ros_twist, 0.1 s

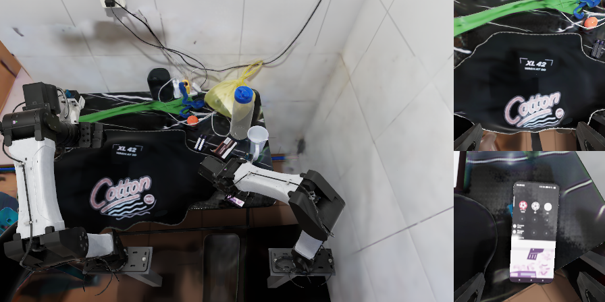R 233 -90 81, 35 -18 -92, -46 -89 0, 95. L 275 349 316, 47 0 -88, 3 -100 1, 95. Camera -161 -41 976, 52 -1 -86, 1 -100 2

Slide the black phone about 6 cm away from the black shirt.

right_twist: {linear: {x: 0.011, y: -0.002, z: -0.033}, angular: {x: -0.02, y: 0.01, z: -0.05}}
right_gripper: {position: 0.095}
left_twist: {linear: {x: 0.000, y: 0.000, z: 0.000}, angular: {x: 0.00, y: 0.00, z: 0.00}}
left_gripper: {position: 0.095}
